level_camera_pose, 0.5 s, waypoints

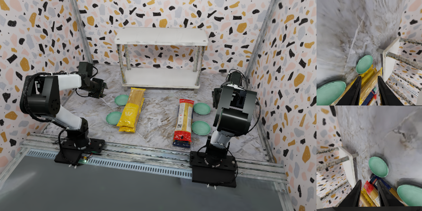R 293 654 748, -11 73 67, 6 68 -73, 35. L -300 657 829, 30 74 61, 24 -67 70, 35. Camera 770, 0 68 74, 100 0 0
R573664437489573567506568427035 L425664457530574561524433570035

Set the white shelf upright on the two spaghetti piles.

R579638452454544577514590458049 L416638468567544559525411537049
